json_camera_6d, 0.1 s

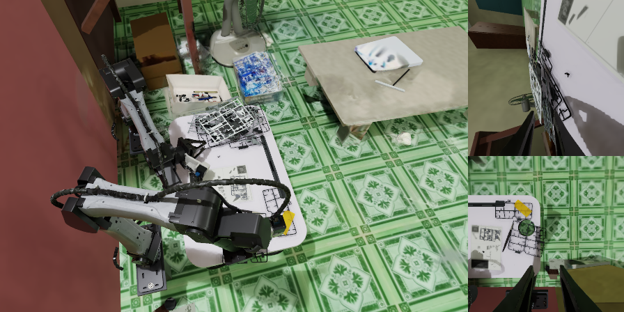R 34 214 727, 39 42 82, 23 82 -52, 39. L -114 -35 1088, 74 -32 59, -24 69 68, 29. Camera 1223, 0 -53 -85
{"right": {"position": [0.034, 0.214, 0.727], "rotation": [0.893, -0.389, -0.226, 0.225, 0.822, -0.523], "gripper": 0.039}, "left": {"position": [-0.114, -0.035, 1.088], "rotation": [0.627, 0.648, -0.433, -0.244, 0.690, 0.681], "gripper": 0.029}}

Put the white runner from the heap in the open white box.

{"right": {"position": [0.034, 0.214, 0.727], "rotation": [0.893, -0.389, -0.225, 0.225, 0.821, -0.525], "gripper": 0.040}, "left": {"position": [-0.115, -0.040, 1.085], "rotation": [0.613, 0.666, -0.425, -0.235, 0.667, 0.707], "gripper": 0.028}}
